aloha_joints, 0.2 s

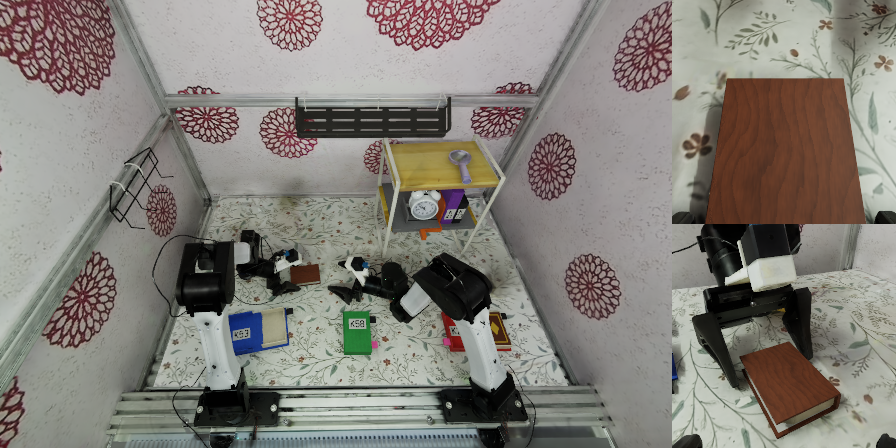R joints 36 128 46 74 -33 -3, 343 52 69, 36 92 -13, 93 -36 -1, 89. L joints 3 122 68 -30 51 82, 376 191 14, 10 -77 -63, -99 -13 0, 86. Camera -122 64 880, 64 -1 -77, -2 -100 0
[0.044, 2.131, 1.186, -0.531, 0.888, 1.429, 0.93, 0.625, 2.235, 0.794, 1.287, -0.570, -0.060, 0.96]

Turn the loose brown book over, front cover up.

[0.044, 2.131, 1.185, -0.531, 0.888, 1.428, 0.59, 0.625, 2.235, 0.794, 1.287, -0.570, -0.060, 0.96]
